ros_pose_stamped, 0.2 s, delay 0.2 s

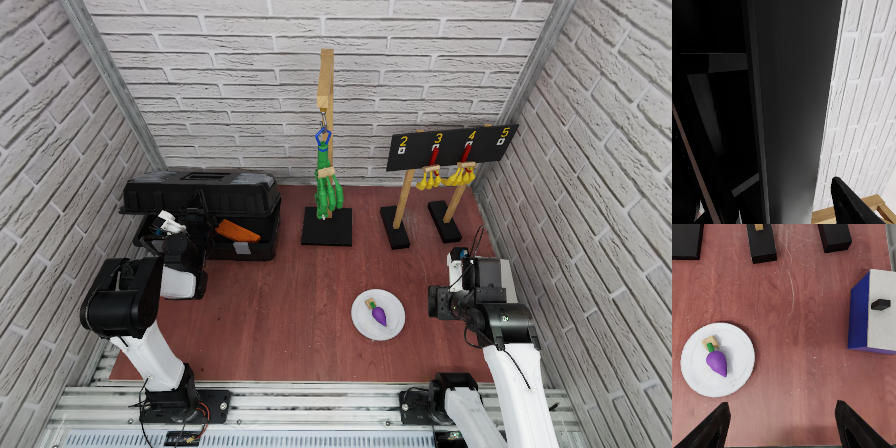R 195 -307 210, 57 -1 -82, -1 -100 1, 77. L 467 318 233, 97 1 24, -24 2 97, 64. Camera -140 -39 904, 62 -1 -79, 0 -100 1
right_pose: {position: {x: 0.1945, y: -0.3070, z: 0.2099}, orientation: {x: 0.955, y: -0.003, z: 0.297, w: 0.004}}
right_gripper: {position: 0.0772}
left_pose: {position: {x: 0.4665, y: 0.3182, z: 0.2335}, orientation: {x: 0.431, y: 0.443, z: 0.554, w: 0.558}}
left_gripper: {position: 0.0641}

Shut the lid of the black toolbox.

right_pose: {position: {x: 0.1946, y: -0.3072, z: 0.2097}, orientation: {x: 0.955, y: -0.003, z: 0.297, w: 0.004}}
right_gripper: {position: 0.0780}
left_pose: {position: {x: 0.4546, y: 0.3192, z: 0.1927}, orientation: {x: 0.509, y: 0.512, z: 0.487, w: 0.492}}
left_gripper: {position: 0.0917}
